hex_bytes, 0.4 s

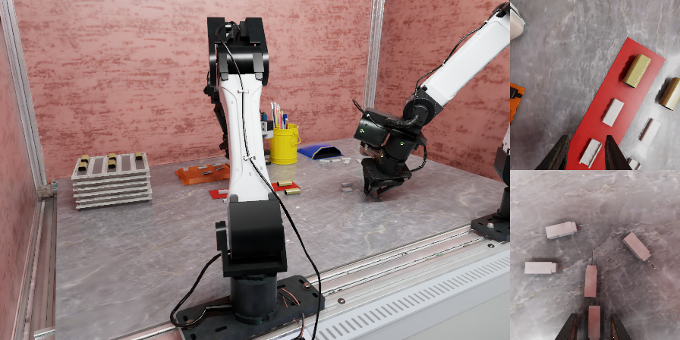R 297 343 847, -12 87 49, 97 0 22, 31. L -10 307 906, 31 91 28, 71 -2 -70, 35. Camera 360, 0 32 95, 100 0 0

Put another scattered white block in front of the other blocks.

800800800800800800F947615587919828B455C9D2
